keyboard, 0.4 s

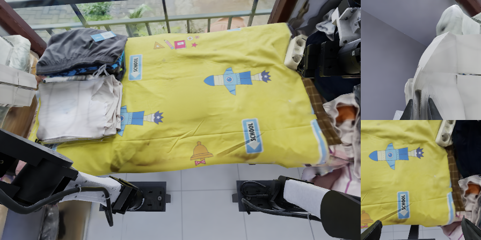R 288 404 284, 2 89 46, 100 0 -4, 92. L -693 378 290, -79 19 59, 45 83 33, 15. Camera 724, -9 92 38, 100 9 0

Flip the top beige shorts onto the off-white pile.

L> w1 x15
